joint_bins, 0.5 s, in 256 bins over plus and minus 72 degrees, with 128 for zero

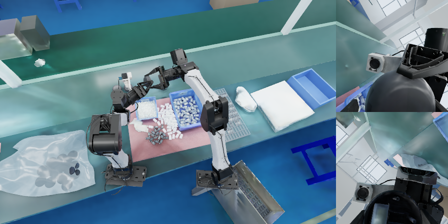R joints 27 130 124 -45 -63 85, 407 147 230, -15 92 -35, -63 -36 -68, 60. L joints 7 92 33 66 51 -65, 399 146 217, 71 -70 7, -40 -32 86, 78. Camera -151 32 940, 48 1 -88, 7 -100 2

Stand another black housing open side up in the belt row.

123 141 148 111 155 90 131 133 142 159 85 112 126 209
